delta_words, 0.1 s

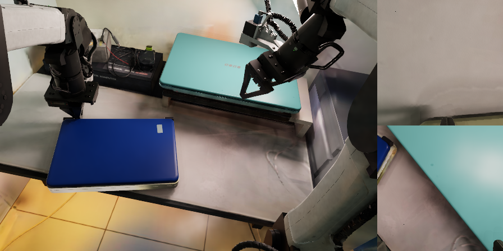R 192 363 439, -32 93 16, 75 15 65, 93. L -215 507 445, -1 100 -1, 100 1 1, 0. Camera 538, 8 75 65, 99 -11 0

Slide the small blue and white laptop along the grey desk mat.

R right 21 down 10 away 12 tipnear 5 cw 13 tipleft 3 open 1 L left 7 down 2 near 48 tipnear 7 ccw 2
